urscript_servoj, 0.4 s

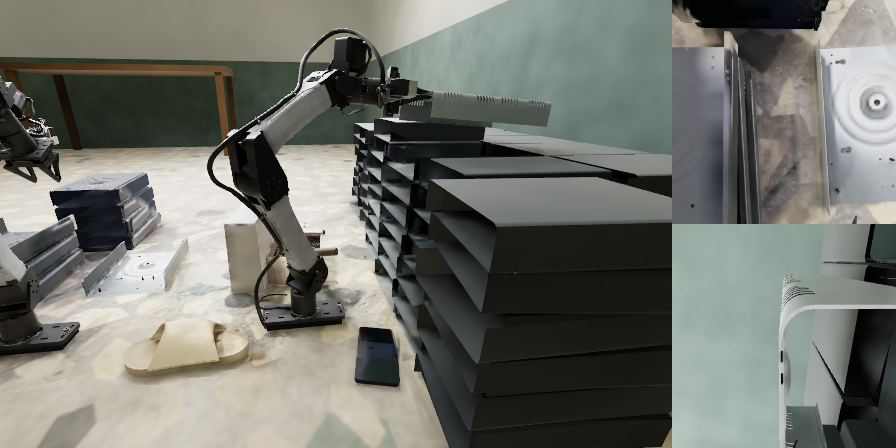R joints -52 64 94 -35 49 89, 70 -604 524, -18 -98 -6, -8 8 -99, 3. L joints 12 77 99 -85 7 12, 271 347 320, 47 -1 -88, -3 -100 0, 51. Camera -682 -289 514, 92 -14 -36, -15 -99 0
servoj([-0.9108, 1.1250, 1.6345, -0.6158, 0.8489, 1.5521]) # right
rq_move(246) # right
servoj([0.2068, 1.3399, 1.7305, -1.4922, 0.1204, 0.2075]) # left
rq_move(112) # left

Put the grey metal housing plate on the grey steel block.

servoj([-0.7934, 1.1663, 1.7985, -0.6666, 0.8957, 1.5761]) # right
rq_move(255) # right
rq_move(114) # left
